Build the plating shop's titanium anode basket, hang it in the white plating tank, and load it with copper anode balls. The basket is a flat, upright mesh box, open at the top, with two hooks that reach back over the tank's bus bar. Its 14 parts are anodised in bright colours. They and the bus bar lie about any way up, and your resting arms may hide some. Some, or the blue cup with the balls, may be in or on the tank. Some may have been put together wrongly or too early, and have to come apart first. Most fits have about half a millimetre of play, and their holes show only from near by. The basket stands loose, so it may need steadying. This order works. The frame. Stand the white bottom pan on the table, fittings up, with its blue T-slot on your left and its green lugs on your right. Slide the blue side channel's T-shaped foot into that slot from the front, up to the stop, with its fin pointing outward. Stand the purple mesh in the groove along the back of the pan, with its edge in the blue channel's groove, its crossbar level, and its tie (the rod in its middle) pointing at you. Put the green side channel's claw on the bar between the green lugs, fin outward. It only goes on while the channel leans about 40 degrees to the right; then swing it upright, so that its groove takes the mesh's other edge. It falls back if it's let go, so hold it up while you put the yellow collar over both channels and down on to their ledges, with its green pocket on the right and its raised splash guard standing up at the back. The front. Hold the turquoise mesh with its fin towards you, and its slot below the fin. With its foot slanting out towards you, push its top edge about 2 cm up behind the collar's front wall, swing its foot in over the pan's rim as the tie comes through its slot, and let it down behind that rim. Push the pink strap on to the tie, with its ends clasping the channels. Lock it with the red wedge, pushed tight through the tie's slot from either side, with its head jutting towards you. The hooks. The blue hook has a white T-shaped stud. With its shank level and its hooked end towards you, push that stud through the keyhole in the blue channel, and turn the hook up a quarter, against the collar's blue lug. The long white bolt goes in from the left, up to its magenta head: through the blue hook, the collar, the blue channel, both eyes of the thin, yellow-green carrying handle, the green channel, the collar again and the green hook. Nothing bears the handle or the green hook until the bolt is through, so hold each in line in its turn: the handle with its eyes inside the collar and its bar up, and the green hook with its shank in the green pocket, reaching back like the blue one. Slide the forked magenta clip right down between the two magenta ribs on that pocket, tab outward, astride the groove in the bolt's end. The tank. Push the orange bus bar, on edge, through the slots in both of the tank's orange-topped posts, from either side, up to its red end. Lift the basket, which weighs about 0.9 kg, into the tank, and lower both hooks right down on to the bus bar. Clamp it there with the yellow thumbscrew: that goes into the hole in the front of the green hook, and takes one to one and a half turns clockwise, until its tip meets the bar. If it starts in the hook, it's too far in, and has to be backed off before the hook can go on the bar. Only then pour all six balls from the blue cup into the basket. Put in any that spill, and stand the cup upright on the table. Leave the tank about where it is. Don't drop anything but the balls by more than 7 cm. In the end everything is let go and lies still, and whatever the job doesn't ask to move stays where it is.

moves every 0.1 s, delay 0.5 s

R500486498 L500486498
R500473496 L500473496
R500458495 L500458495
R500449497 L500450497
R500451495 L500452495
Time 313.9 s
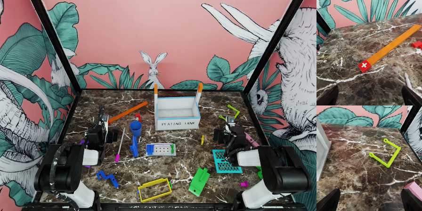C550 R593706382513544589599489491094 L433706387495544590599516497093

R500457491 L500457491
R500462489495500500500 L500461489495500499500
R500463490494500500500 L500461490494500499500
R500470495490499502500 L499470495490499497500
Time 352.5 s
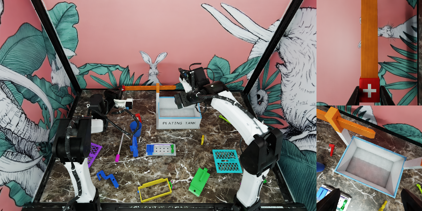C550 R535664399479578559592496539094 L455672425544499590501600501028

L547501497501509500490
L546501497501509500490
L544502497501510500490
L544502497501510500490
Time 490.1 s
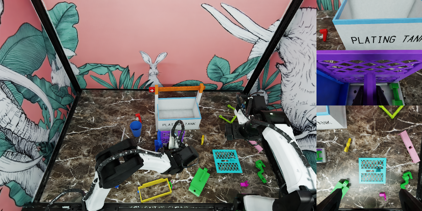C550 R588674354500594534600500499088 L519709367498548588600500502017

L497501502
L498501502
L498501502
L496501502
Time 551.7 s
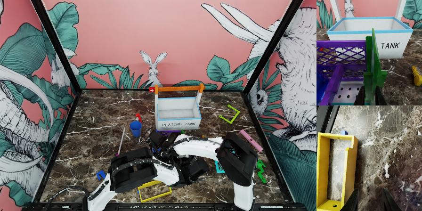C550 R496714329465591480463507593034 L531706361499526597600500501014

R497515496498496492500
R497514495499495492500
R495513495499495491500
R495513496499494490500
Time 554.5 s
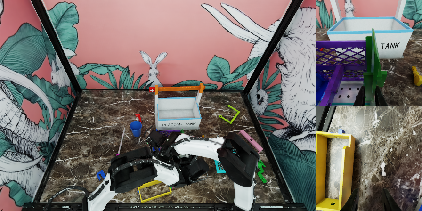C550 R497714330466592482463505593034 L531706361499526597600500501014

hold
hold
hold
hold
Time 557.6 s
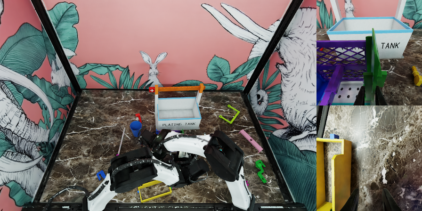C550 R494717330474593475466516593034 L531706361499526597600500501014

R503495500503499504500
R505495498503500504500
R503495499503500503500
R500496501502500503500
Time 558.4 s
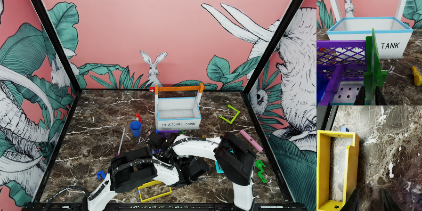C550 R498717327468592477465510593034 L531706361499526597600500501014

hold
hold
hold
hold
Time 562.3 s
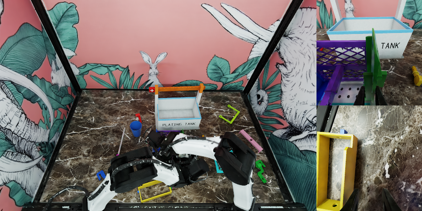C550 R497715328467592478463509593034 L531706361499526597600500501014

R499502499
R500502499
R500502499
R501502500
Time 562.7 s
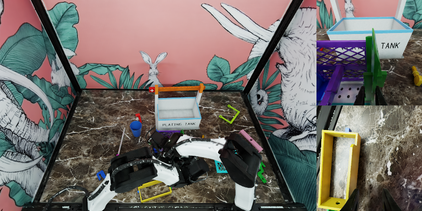C550 R499714328465591479463507593034 L531706361499526597600500501014

hold
hold
hold
hold
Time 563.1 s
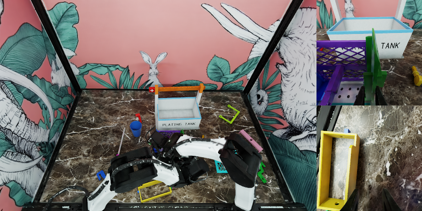C550 R498714328464591480463506593035 L531706361499526597600500501014

hold
R499502500500500498500
R499503501500499497500
R498503502500499496500
R497504503500499495500
R497505504501498495500
R498506503501498494500
R499506502501498493500
R498505502501498493500
R498505502501498493500
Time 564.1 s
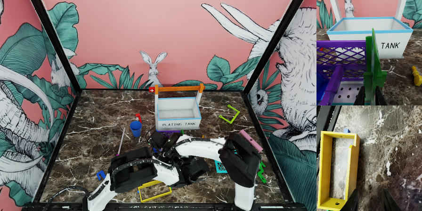C550 R498714328465591479464507593035 L531706361499526597600500501014

R498505502501497493500
R499506502501497493500
R499506501501497493500
R499506501501497493500
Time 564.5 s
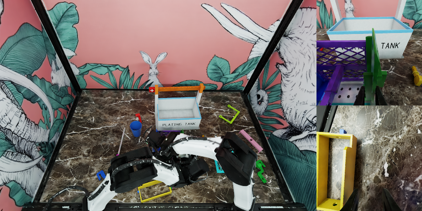C550 R497715329468592479464508593035 L531706361499526597600500501014

R498505501501497493500
R497505502501497492500
R498505502501498492500
R498505502500498491500
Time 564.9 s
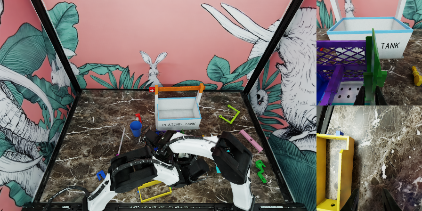C550 R496715330471593479464510593035 L531706361499526597600500501014

R498505501500498491500
R496504501500498490500
R497504501499499490500
R496503501499499489500
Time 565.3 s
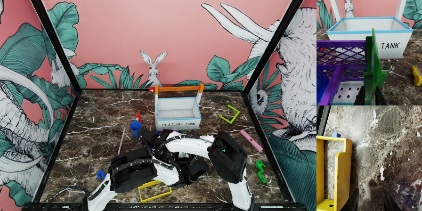C550 R494715330475595479463511592035 L531706361499526597600500501014

R497502502499500488500
R500502500498500492500
R505503498497500497500
R510504496496500500500
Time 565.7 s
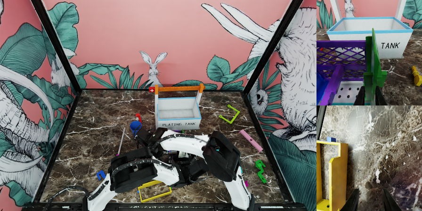C550 R491715332479596479463512592035 L531706361499526597600500501014

R511504495496500504500
R509499496497500507500
R504492499499500511500
R500487501501499513500
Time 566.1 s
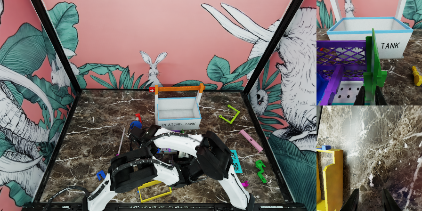C550 R487715333483596479463514592035 L531706361499526597600500501014

R499488500502499513500
R500491500502499511500
R500493500502499509500
R500493501503499508500
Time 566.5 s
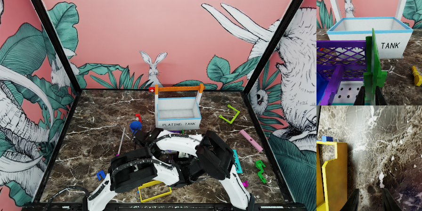C550 R492719331484595474465520592035 L531706361499526597600500501014

R501493501503499507500
R502492500503499507500
R502492501503499506500
R502492500503499506500
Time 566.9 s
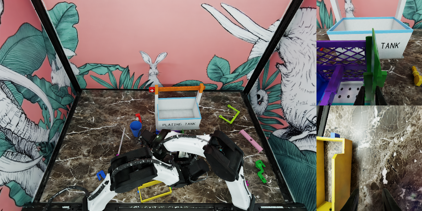C550 R494718330475593474465516592035 L531706361499526597600500501014

R503492499503499505500
R503491498503500505500
R501491500503500504500
R498491501502500504500
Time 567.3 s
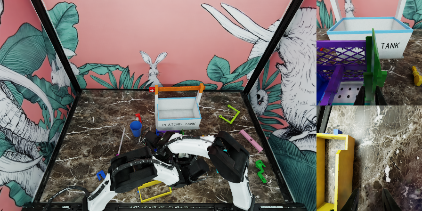C550 R496718329471593476465513593035 L531706361499526597600500501014

R497493502502499503500
R498495502
R499495501
R499495501
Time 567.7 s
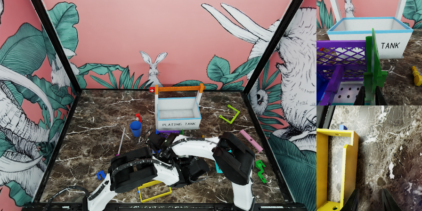C550 R498718327469592477465511593035 L531706361499526597600500501014

R499495501
R499496501
R500498500
hold
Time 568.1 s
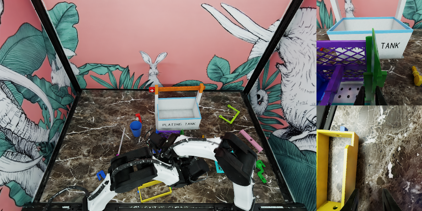C550 R498717328467592478464509593035 L531706361499526597600500501014

hold
hold
R499500501499500499500
R498501502
R497501503498501497500
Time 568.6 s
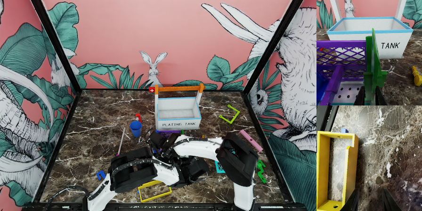C550 R498716328466592479464508593035 L531706361499526597600500501014

R496501504498501497500
R495502504497501496500
R497507503496501494500
R499511502495501493500
R499511501495501493500
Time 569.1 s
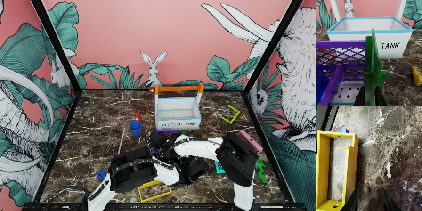C550 R498716328466592479464508593035 L531706361499526597600500501014

R498510501496502492500
R497509502496502492500
R493510502497503492500
R491511502498504490500
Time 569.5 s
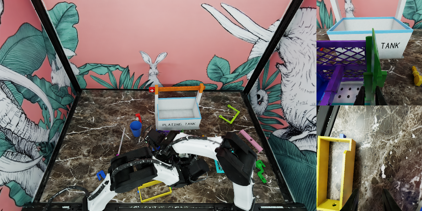C550 R496714330466592479464508593035 L531706361499526597600500501014

R486510503500504488500
R482508504502504487500
R484504505503502487500
R491501507503502487500
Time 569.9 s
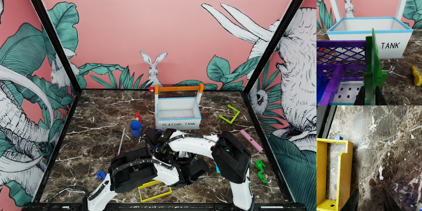C550 R494714331469592477464511593035 L531706361499526597600500501014

R497491519502504493500
R499483528500506498500
R500478532499507503500
R501478537498508507500
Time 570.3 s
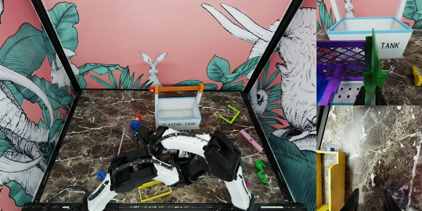C550 R487713333472594479467511594035 L531706361499526597600500501014

R502480532498506508500
R500478527498505510500
R497468527499504513500
R496460530501504515500
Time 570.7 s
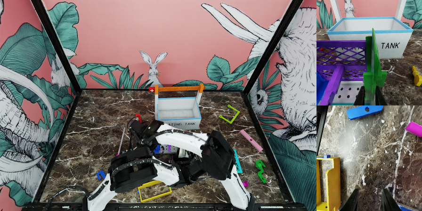C550 R482705339471594483469507595035 L531706361499526597600500501014

R499448537503505519500
R502438541505505521500
R506431542507505523500
R507428542509504524500
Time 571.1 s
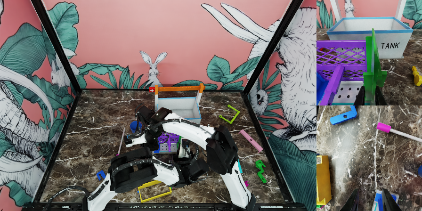C550 R484699351462591485477506597035 L531706361499526597600500501014

R510428537510503523500
R512428535510502523500
R515428533511502522500
R518427531512502522500
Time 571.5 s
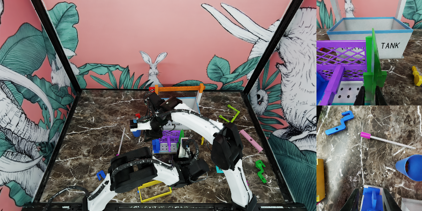C550 R487687363447584490484502599035 L531706361499526597600500501014

R522426527514501521500
R524425524515501520500
R527423520517500519505
R529423517518500519505
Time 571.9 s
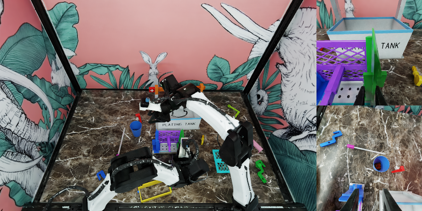C550 R493668376430572500492491599035 L531706361499526597600500501014

R532424512518500518500
R533425509519500517500
R535424505520499515500
R535425501521499514500
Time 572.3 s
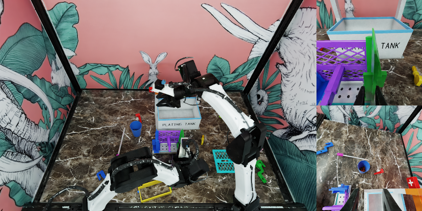C550 R503650386419557511499480598036 L531706361499526597600500501014

R537427495522499513500
R538431490521499512500
R539431486523498510500
R539431483524498509500
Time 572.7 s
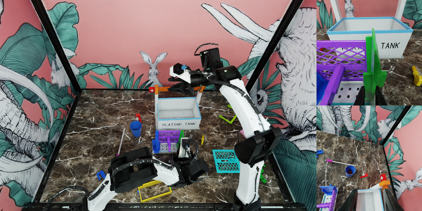C550 R515631392412542522507466594039 L531706361499526597600500501014

R533459492518497506500
R527489501511497503500
R514517512503497501500
R506535520497497500500
